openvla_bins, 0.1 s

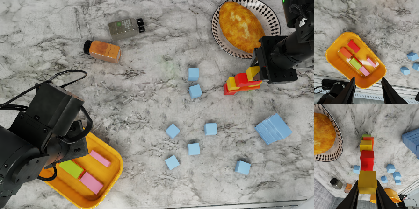R 240 -78 641, -20 22 95, 12 97 -20, 28. L -184 75 557, -2 4 100, 97 -22 3, 49. Camera 749, 0 -25 -97

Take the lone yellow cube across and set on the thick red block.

128 128 128 128 128 128 0 128 128 128 128 128 128 139
